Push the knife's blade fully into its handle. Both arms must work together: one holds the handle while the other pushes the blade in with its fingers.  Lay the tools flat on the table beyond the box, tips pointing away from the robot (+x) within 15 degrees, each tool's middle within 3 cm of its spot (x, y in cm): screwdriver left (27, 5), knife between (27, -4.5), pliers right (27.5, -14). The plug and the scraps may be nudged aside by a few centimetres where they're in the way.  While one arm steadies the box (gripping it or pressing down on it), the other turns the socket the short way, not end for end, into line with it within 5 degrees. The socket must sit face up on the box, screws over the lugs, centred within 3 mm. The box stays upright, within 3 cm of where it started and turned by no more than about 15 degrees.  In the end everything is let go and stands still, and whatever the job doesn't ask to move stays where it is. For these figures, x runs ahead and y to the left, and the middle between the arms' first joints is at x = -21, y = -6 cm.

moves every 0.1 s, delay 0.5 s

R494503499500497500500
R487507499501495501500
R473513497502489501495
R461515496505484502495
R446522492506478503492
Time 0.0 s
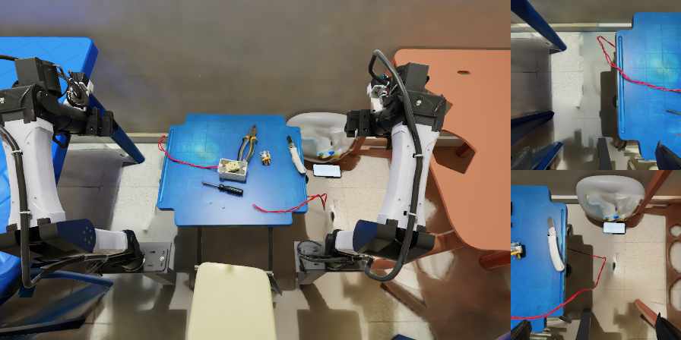C560 R579649362501586551600499500092 L402649363501586551600500499092

R436528491506474504494
R429533489506471505492
R428534489505470506494
R428535487504470506491
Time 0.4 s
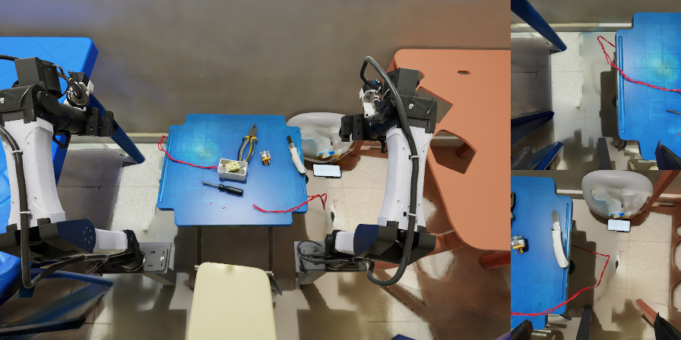C560 R574654362497587550600500506089 L402649363501586551600500499092

R428535487504470506494
R428535485504470506491
R428535485504470506494
R428536484503470505491
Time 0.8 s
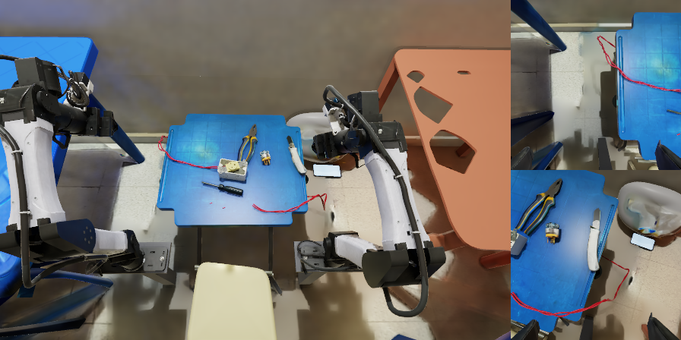C560 R554666360480583552594500535079 L402649363501586551600500499092

R428540484502470504494
R430542483501469503492
R431540483502469503494
R439537483502470503492
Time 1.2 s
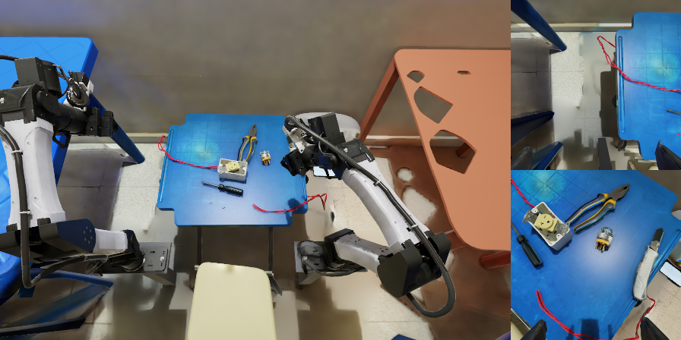C560 R530679357460579547577502564068 L402649363501586551600500499092

R447535483502472503495
R465532486501481502500
R478531488500488502500
R489525491499493501500
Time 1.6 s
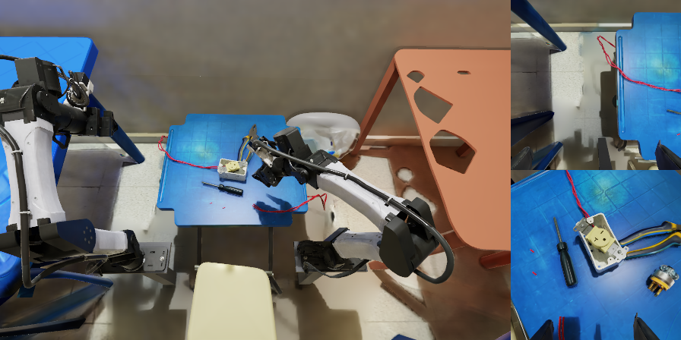C560 R506692354443574535553501585057 L402649363501586551600500499092

R494520492498495501500
R495511494499496501500
R494504494499497502500
R494500495499497502500
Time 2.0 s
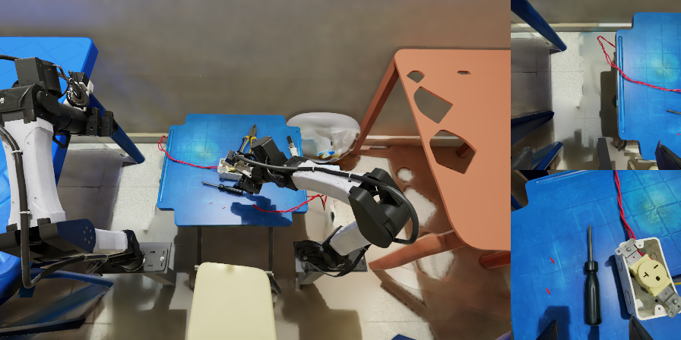C560 R490704351435572523532499595051 L402649363501586551600500499092

R494500495499497502500
R494500495499497502500
R494500495499497502500
R496500496
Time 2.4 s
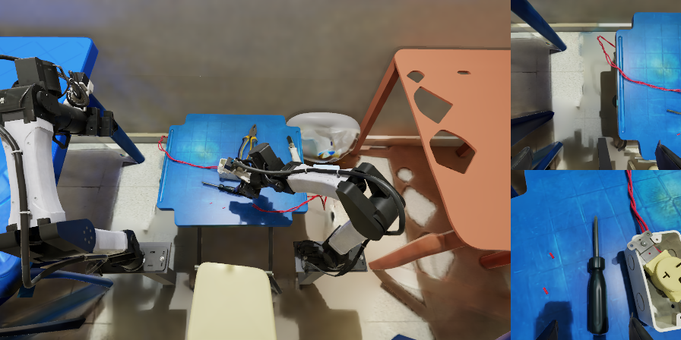C560 R490711350435573521529499596051 L402649363501586551600500499092

R498500497
hold
hold
hold
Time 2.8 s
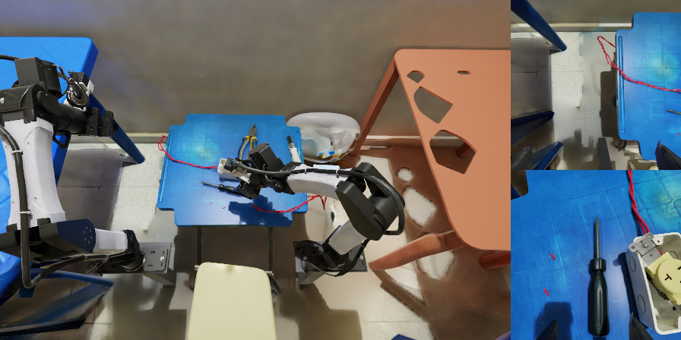C560 R489711349434572520529499596051 L402649363501586551600500499092

hold
hold
R498503502
R496506504
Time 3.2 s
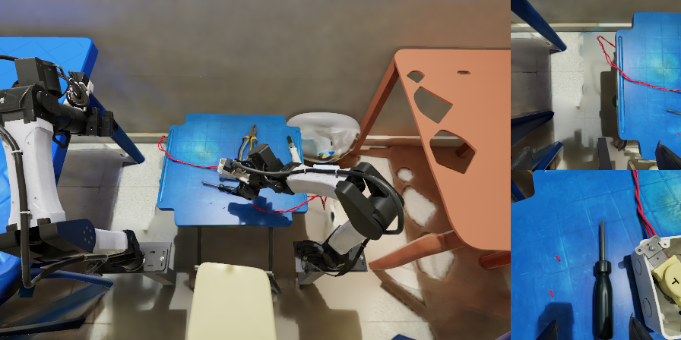C560 R488711349433572518527501596051 L402649363501586551600500499092

R492512507
R489516509
R487518510
R487516511
R490513510
R491511510
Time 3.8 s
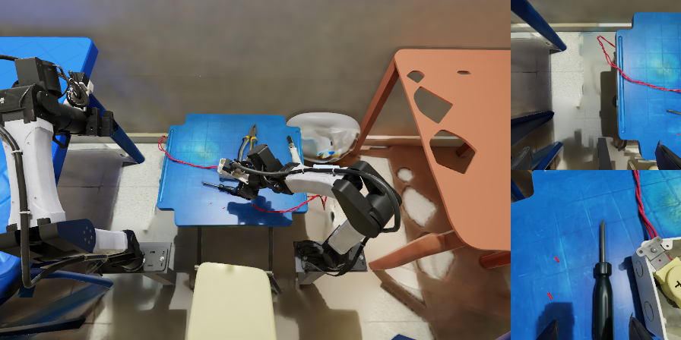C560 R487712349433572518527501596051 L402649363501586551600500499092

R494510509
R496512506
R498511504
R500511502
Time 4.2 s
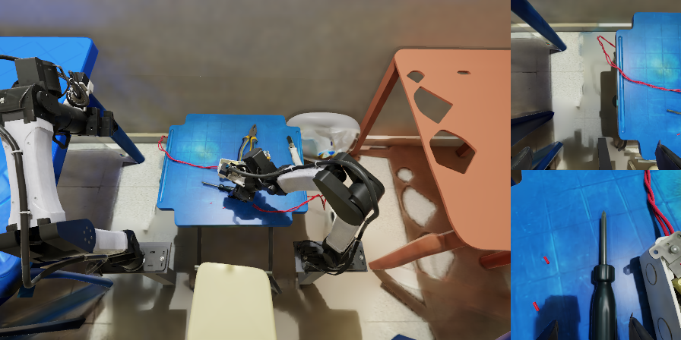C560 R485721350433573517526502597051 L402649363501586551600500499092

R502509501
R502505501
R502503502500502499495
R501502502500502499495
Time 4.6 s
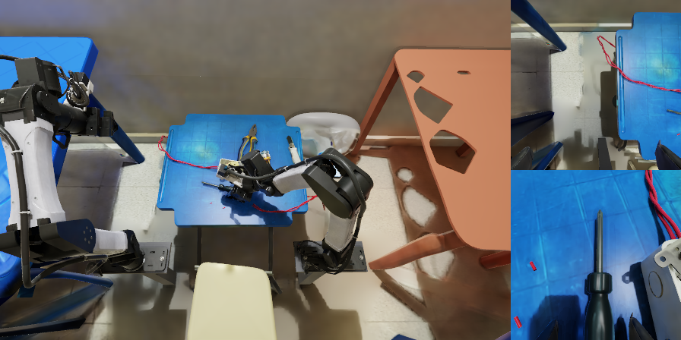C560 R483725352432571518525500597051 L402649363501586551600500499092

R501502502500502499489
R501503502500502499491
R502502503500502499467
R502501503500502499471
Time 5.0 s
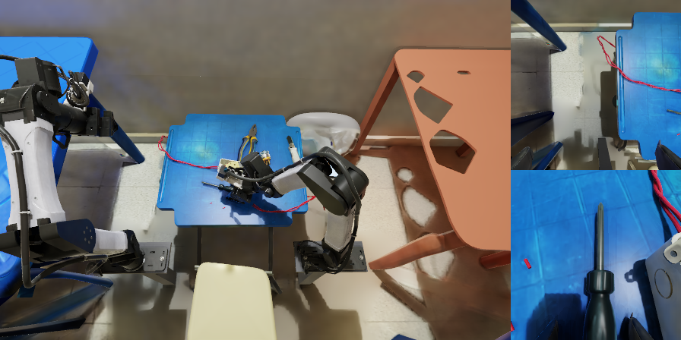C560 R483727352432571517525501597050 L402649363501586551600500499092

R502501503500502499485
R502501503500502499485
R502496503500502499485
R502492503
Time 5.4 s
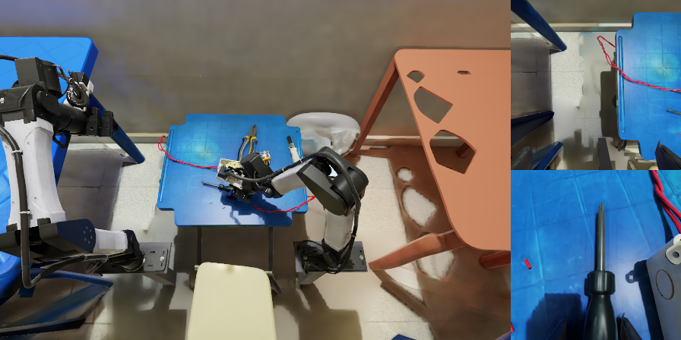C560 R482727352432571517525501597032 L402649363501586551600500499092

R501482503
R500472504
R497468506503501501490
R493464510505501503490
R490466512506501505490
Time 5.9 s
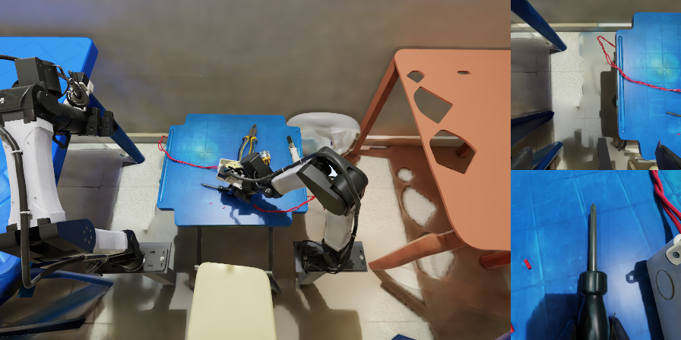C560 R482728352432571517525501597025 L402649363501586551600500499092

R489470512506500506490
R490475510505500505490
R490477510505500505490
R490476510505500505490
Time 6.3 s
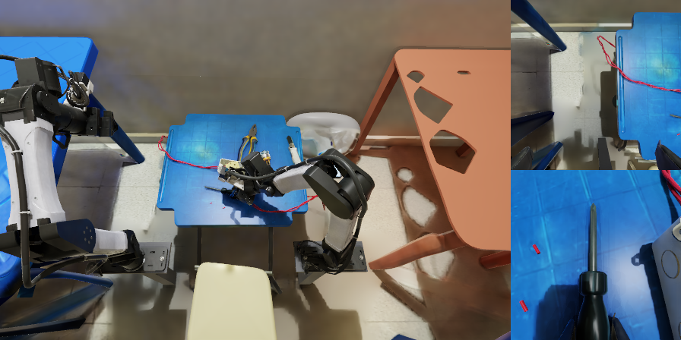C560 R486726349437576514526504596025 L402649363501586551600500499092

R490476510505500505490
R492480508504500504490
R495488505502500503490
R499496501
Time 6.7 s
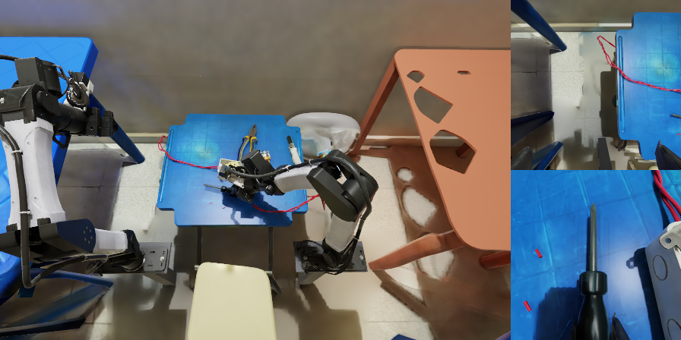C560 R485724350437576515527503596025 L402649363501586551600500499092

hold
hold
R500493500
R500486500
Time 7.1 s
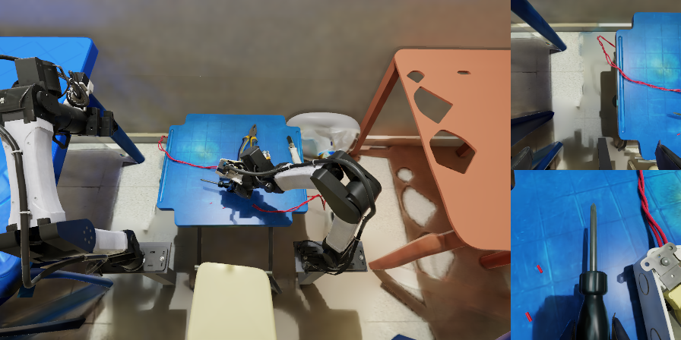C560 R483719352434572518527500596025 L402649363501586551600500499092

R498472505
R497461509
R493466515502508502490
R490475520502514502490
R490491534501527500490
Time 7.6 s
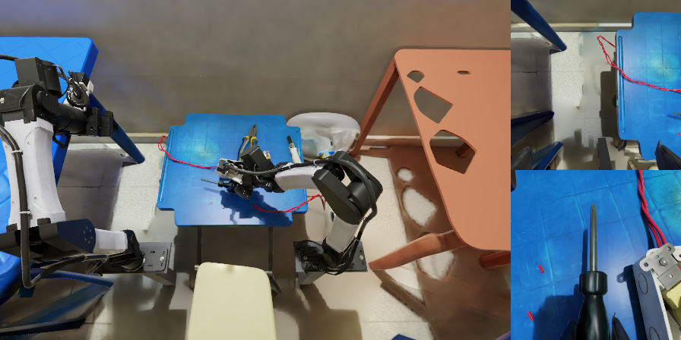C560 R483718352434573518527501596025 L402649363501586551600500499092

R488500544499536499490
R486507557498546499490
R487513564497552498490
R489513568498556498490
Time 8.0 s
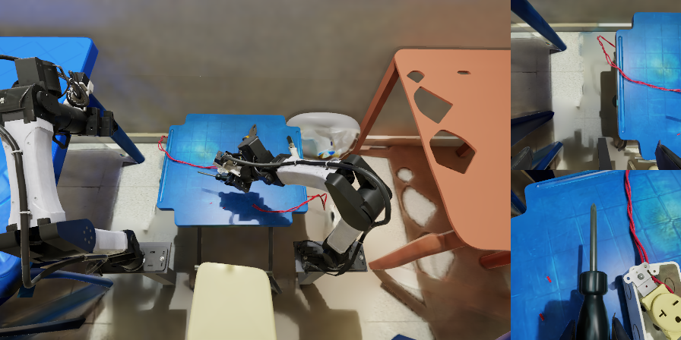C560 R482707355434572521529500596025 L402649363501586551600500499092

R491512569499557499490
R493512567501558499490
R494513565503558500490
R496518557505549500490
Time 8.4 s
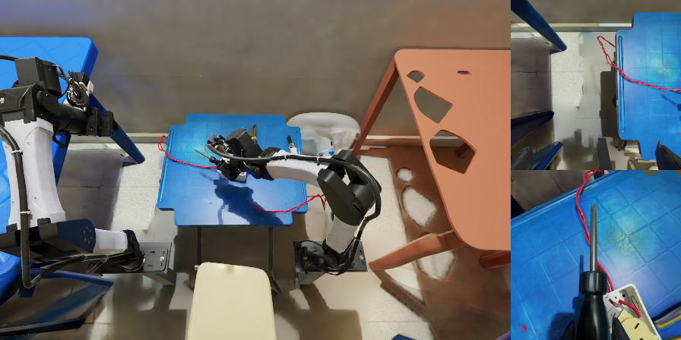C560 R475703368443571541558500581025 L402649363501586551600500499092

R499523550506540501490
R502534539505526501490
R502542533504516500490
R504546523502509498490
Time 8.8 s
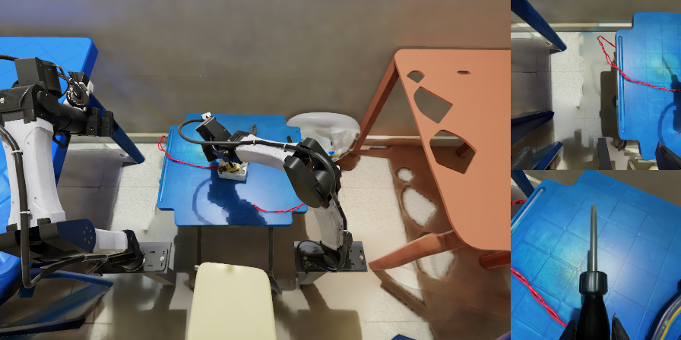C560 R468705388474575561591499540025 L402649363501586551600500499092

R506545521502506497490
R508539516501505496490
R508533512501504496490
R508528509501503497490
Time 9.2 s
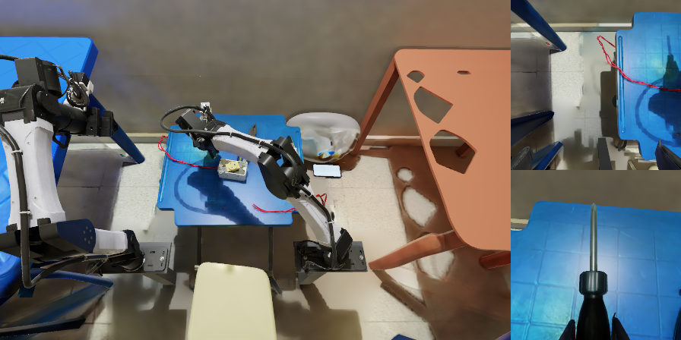C560 R464709401495573568600500507025 L402649363500586551600500499092

R509526508501503497490
R511526506500503495490
R513528504499503494490
R513527504499503494490
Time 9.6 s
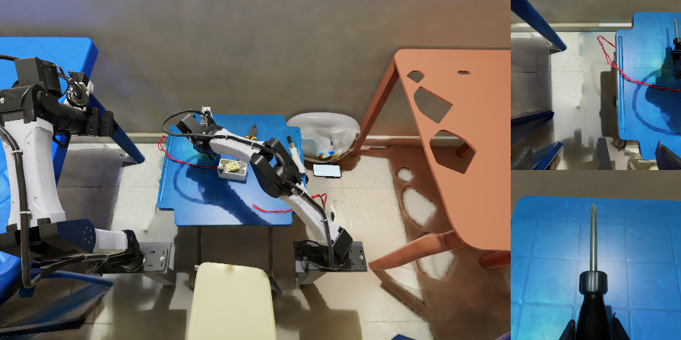C560 R463719405497573568600501503025 L402649363500586551600500499092

R513526504500503494490
R513525504500503495490
R513525504499503494490
R514525501498503494490
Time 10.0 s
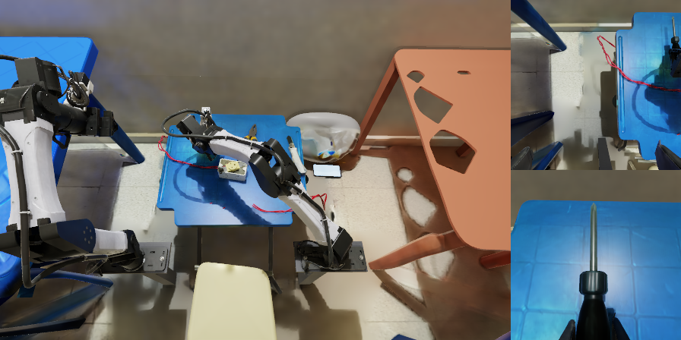C560 R461720406496572570600503503025 L402649363500586551600500499092

R510519500498502495490
R506508499
R502501499
hold
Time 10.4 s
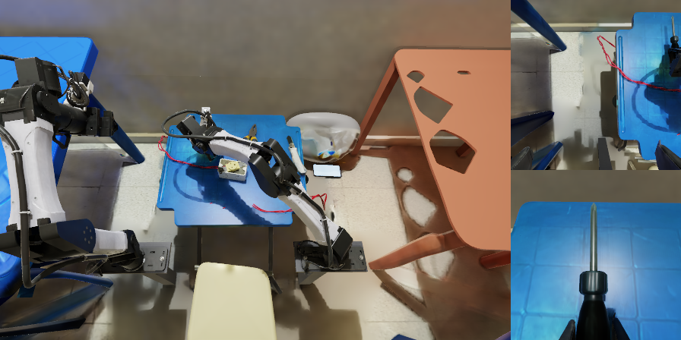C560 R462721407496571570600503502025 L402649363500586551600500499092

hold
hold
hold
hold
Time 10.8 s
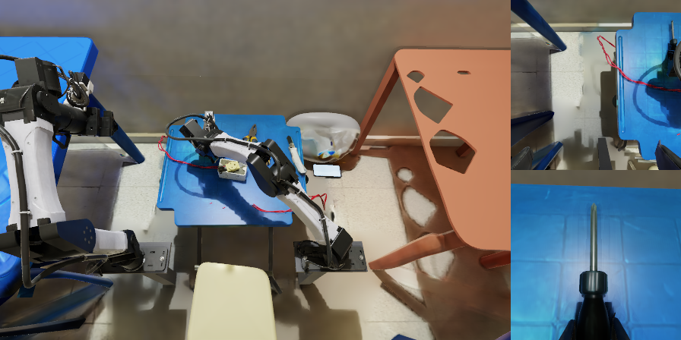C560 R465726408501572569600498500025 L402649363500586551600500499092

hold
R499498499
R499498499
R499498500
R498497500
R498498500
R498497500501500501530
R498496500501500501530
R498490501502500502519
R498484502502500503500
R496468503504500505500 L506503502
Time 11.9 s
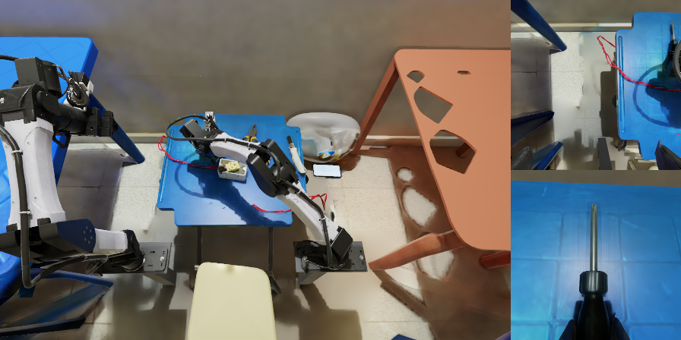C560 R465727407502572569600497500025 L402649363500586551600500499092

R494452504506500507500 L512506504500501500500
R499442502508498509500 L525513510501502500500
R505438500508497509500 L533516513502502500500
R520450494505492506500 L545523515502501499500
